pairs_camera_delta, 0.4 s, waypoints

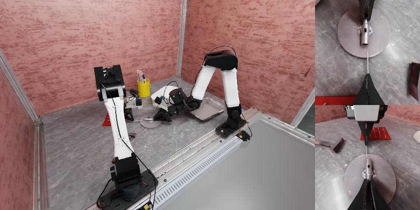R -11 77 854, -86 43 28, 1 -55 84, 11. L -149 83 849, 49 73 47, 4 52 -85, 1. Camera 561, 0 -84 -55

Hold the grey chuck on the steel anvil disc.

R: position x=+0 y=+0 z=+0 grip=-11 | L: position x=+3 y=-7 z=+1 rotation rx=+1.2 ry=-0.4 rz=+0.6 grip=-1
